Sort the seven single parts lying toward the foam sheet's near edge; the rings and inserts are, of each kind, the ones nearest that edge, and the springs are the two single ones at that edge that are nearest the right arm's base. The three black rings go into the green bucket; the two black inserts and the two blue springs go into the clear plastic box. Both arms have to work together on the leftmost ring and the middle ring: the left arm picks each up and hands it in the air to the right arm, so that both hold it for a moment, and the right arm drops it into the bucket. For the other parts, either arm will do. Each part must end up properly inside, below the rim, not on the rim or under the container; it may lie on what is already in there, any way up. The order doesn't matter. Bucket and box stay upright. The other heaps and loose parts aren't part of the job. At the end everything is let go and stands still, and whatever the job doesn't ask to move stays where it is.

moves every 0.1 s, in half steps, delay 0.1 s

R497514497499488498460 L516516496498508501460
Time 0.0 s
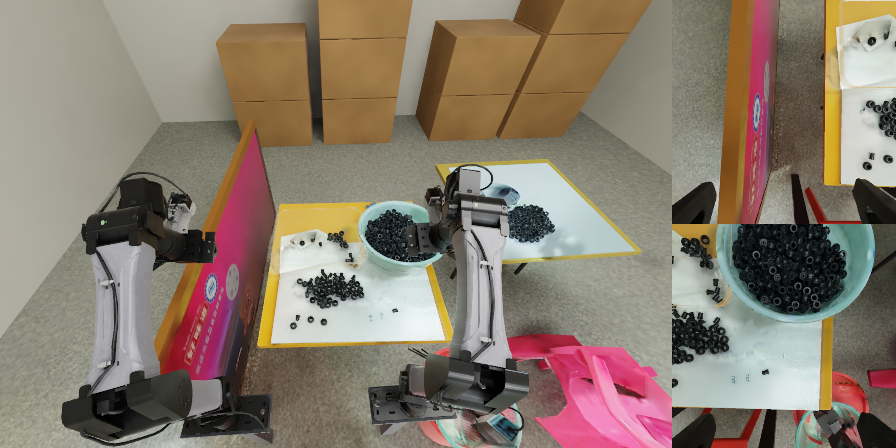C548 R554637353500590544600499503092 L414634349496588548600501506092

R493528496495476495460 L531530492493514502460
R484556491491450489460 L564564480486530505461
R477572487492428485478 L590580473485542508481
R471582486490410483487 L603592466486550513490
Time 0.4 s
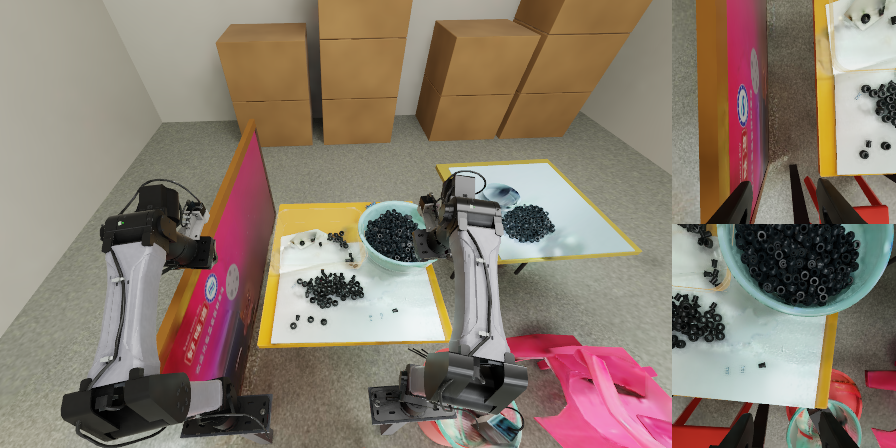C548 R554644352498593537599497515038 L421643347502592540600500496040

R467580485495400482500 L600594467488552513500
R468578489497396482500 L594598474488552513500
R466580489496394484500 L591600477488552513500
R464582488494392484500 L590604481487552511500
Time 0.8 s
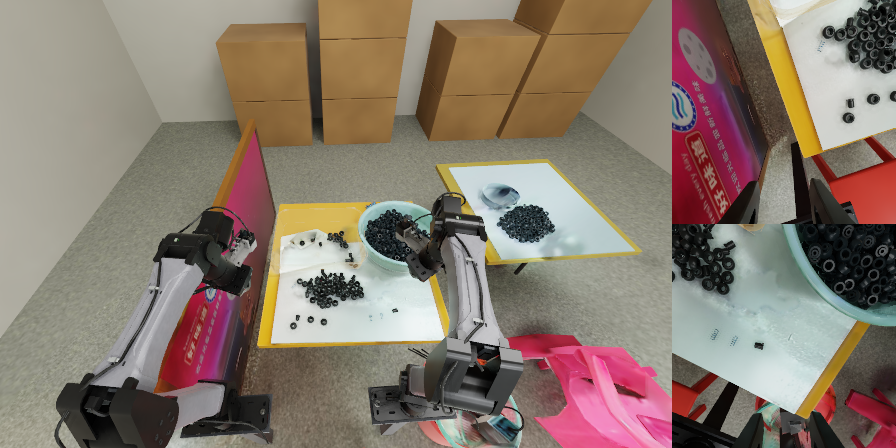C548 R551661349492597524583493556031 L439661340508596526594502466035

R461586489492390485500 L590608483487552511500
R463594490490390485500 L587620486482552512500
R470600490486392484500 L587628486482552512500
R476602489486392482500 L571622490487540509500
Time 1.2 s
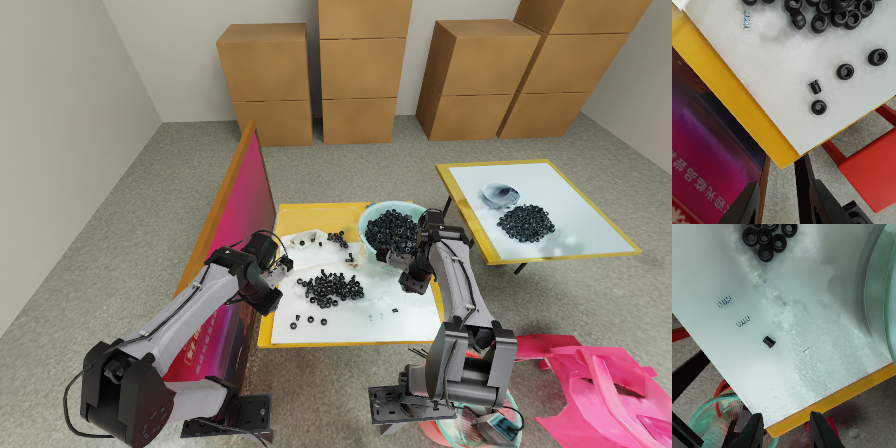C548 R546675347489599513544493590031 L455680335508599512580500440035

R482600491485394477500 L557614495495530505500
R488598491489408480500 L534582503500516500500
R492594492490422483500 L521556508504508499500
R498576493495450488500 L512526509
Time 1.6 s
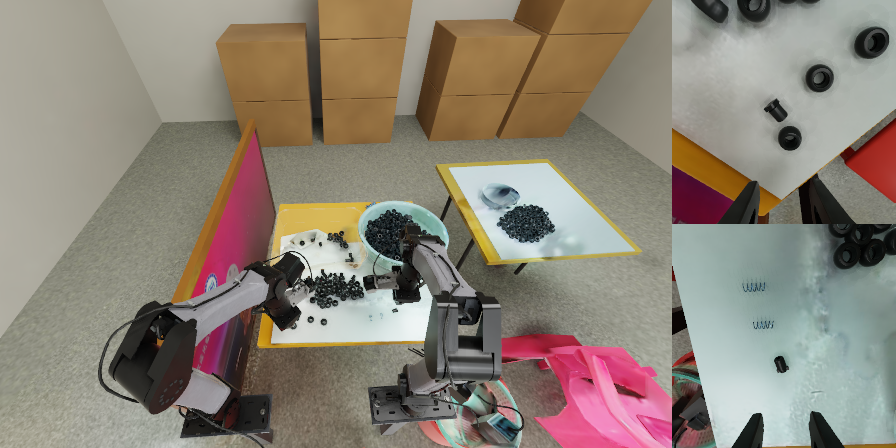C548 R543691346493600501497499600031 L463697333506600504570499428035

R501558496496468493500 L507512504
R501532498499482496500 L502508499
R501516496497490497500 L498508493
R499508489495492496500 L497508489495502503500
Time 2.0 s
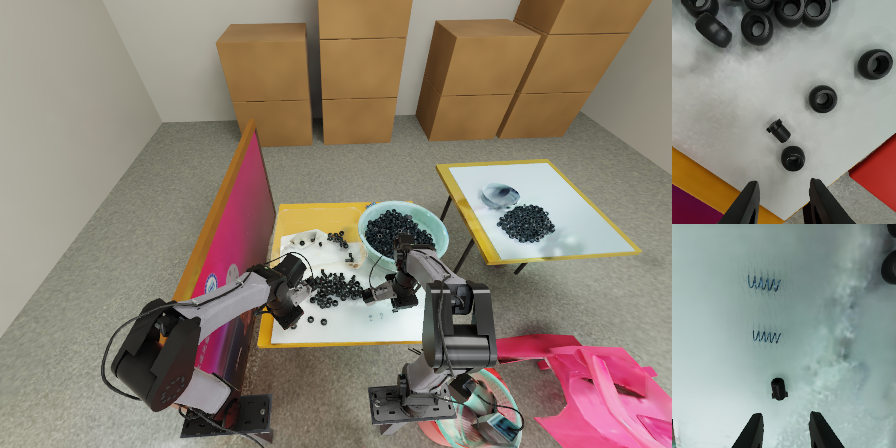C548 R543700346496600501482498598031 L464699335508599508569500428035

R498506485492494498500 L495508488495502505500
R499506481490494497500 L496506491
R499506479490494497500 L496504493
R499506481490496497500 L497502497
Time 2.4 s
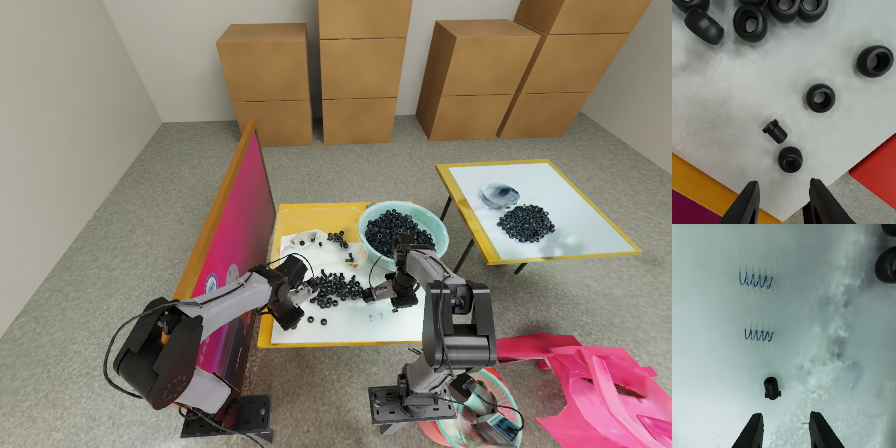C548 R543700347497600502481497598031 L464700335508599507569500427035

R499504481492498500500 L497500497
R499504481492498500500 L497500497
R500502485494500500500 L497500497
R501500490 L497500497
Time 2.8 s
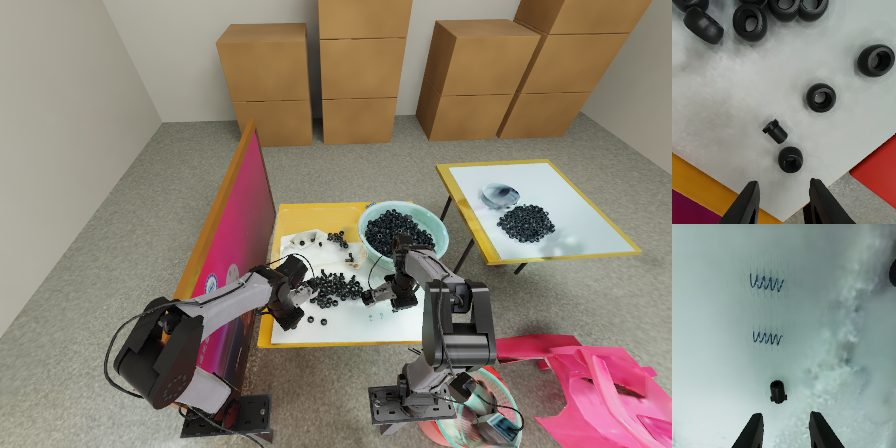C548 R543701346497600500480499598031 L464700335507599507569500427035

R499500496 L497500497
L497500497
hold
hold
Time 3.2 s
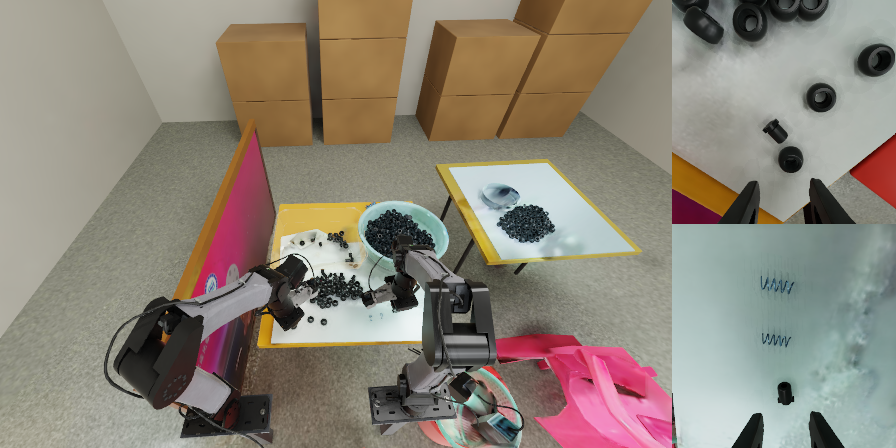C548 R543701345497600498479501598031 L464700335507600507568500427035

hold
hold
hold
hold
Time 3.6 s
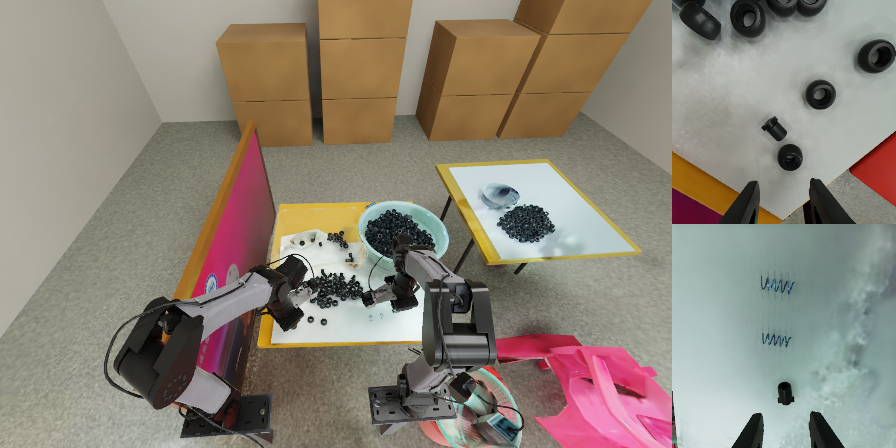C548 R543701345497600498479501598031 L464700334507600506568500427035

hold
R502522499500486500500 L506522500
R502546499500474500500 L511544499
R504548501502476501500 L510548501
R504536516506484500500 L514536510505498495500
R503516526513490499500 L517514521510496492500
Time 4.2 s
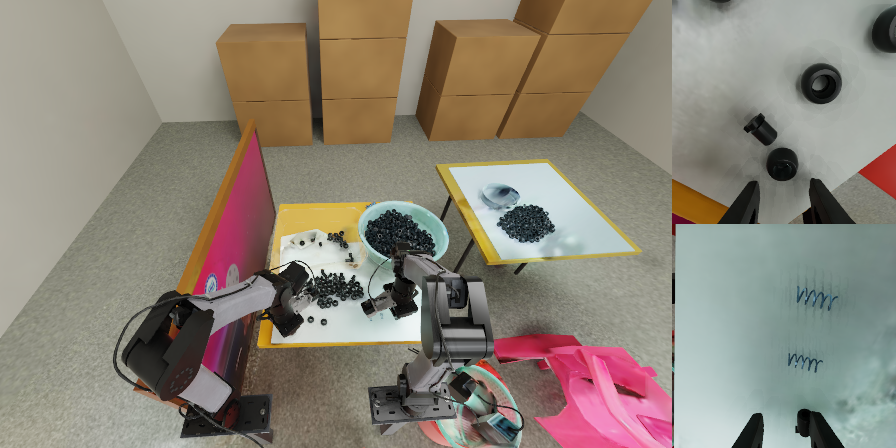C548 R543706342497600494472505596031 L463706331504600501568498426035

R503514519508494500500 L518506524510496492500
R503504519508496500500 L516502519510496494500
R503502519508498500500 L513502514508496494500
R503500518508498500500 L513500514508496494500
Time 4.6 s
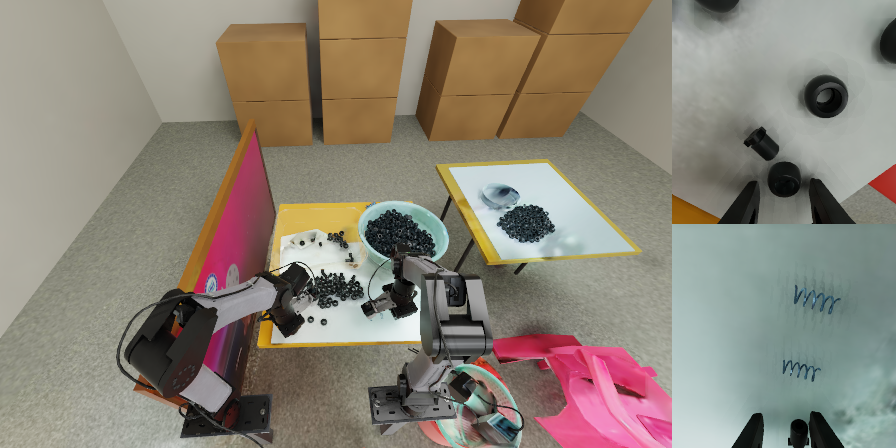C548 R543708342497600495469504595031 L464707332505600503568499426035

R503500518508498500500 L513500514505496495500
R505500514506500500500 L511498511505498495500
R502500509 L510498509505498497500
R501500504 L507498506
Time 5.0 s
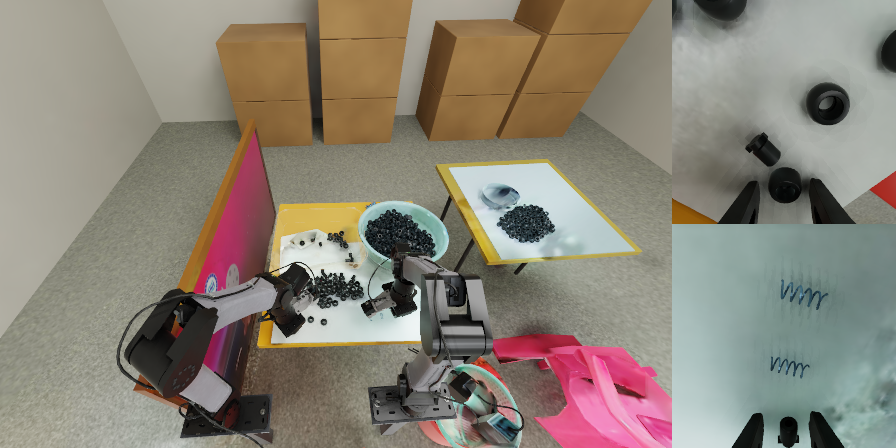C548 R543708344497600498468501595031 L464708333506600505569499427035

hold
hold
hold
hold
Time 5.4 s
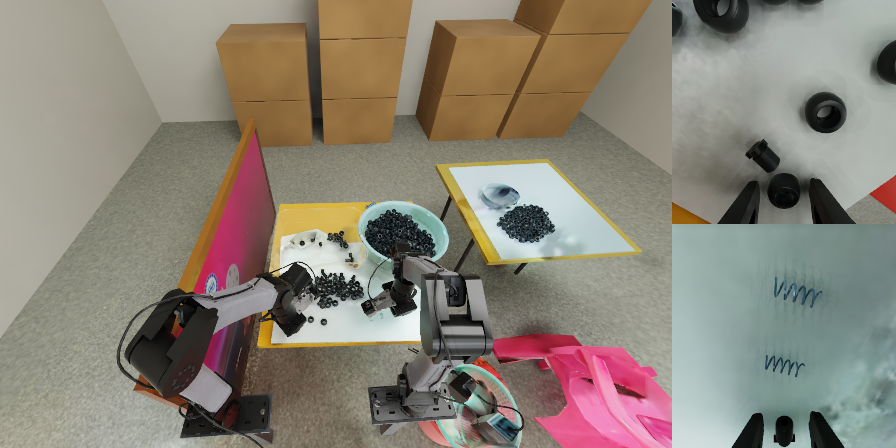C548 R543708345497600498468501595031 L465708334507600506569500428035

R501500498500500500469 L498500499500500500465
R501500498500500500469 L498500499500500500465
R501500498500500500488 L498500499500500500482
R501500498500500500489 L498500499500500500482
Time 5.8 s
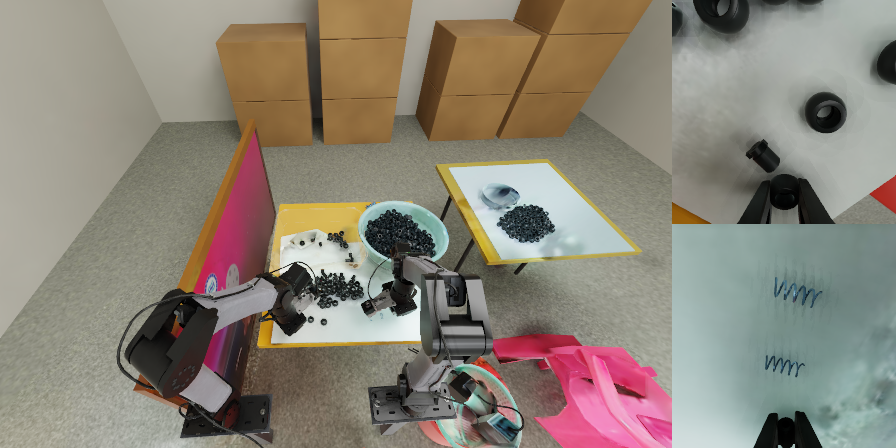C548 R543708345497600498468501595012 L465708334507600506569500428019

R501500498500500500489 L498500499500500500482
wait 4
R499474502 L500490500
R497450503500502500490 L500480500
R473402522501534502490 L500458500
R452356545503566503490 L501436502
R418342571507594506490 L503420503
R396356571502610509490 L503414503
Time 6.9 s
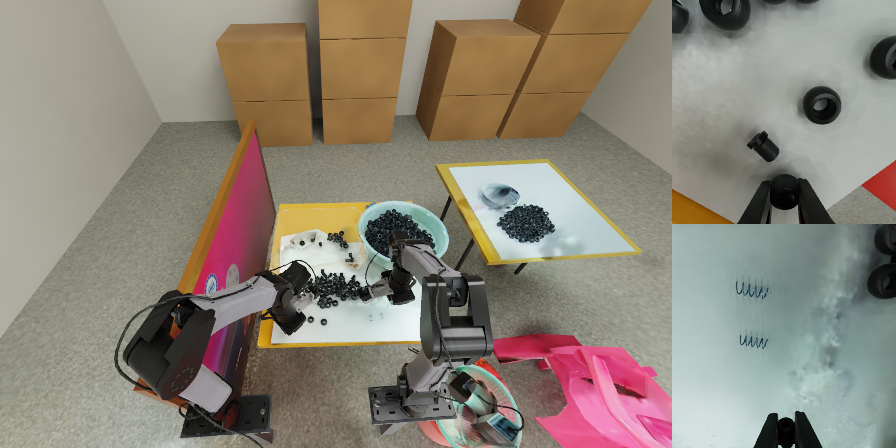C548 R539696351497600502482498598010 L465704334506600506569500428019

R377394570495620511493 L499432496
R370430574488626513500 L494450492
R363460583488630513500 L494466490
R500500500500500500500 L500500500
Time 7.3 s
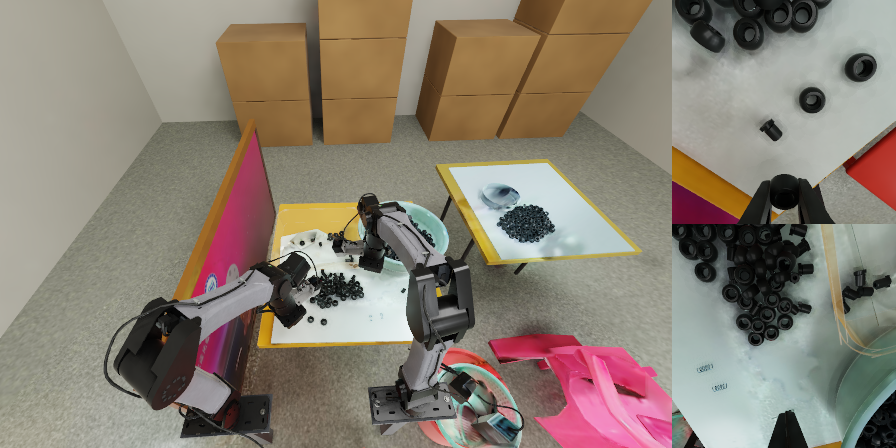C548 R520679367495600508532494595000 L466697334507600506569500428019

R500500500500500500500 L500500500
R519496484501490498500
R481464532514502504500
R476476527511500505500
